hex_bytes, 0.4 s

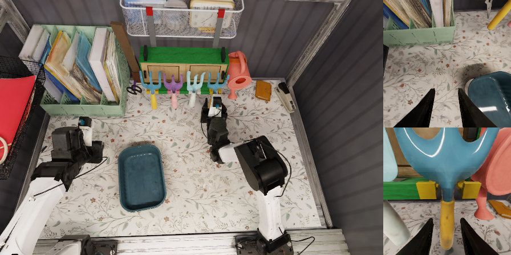R 132 787 538, 1 3 100, 100 0 -1, 46. L -303 760 316, 4 77 64, 100 0 -6, 44. Camera 908, 5 89 46, 100 -5 0

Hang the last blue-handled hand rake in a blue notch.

7C082561C8047F17FA824800800800800800800872
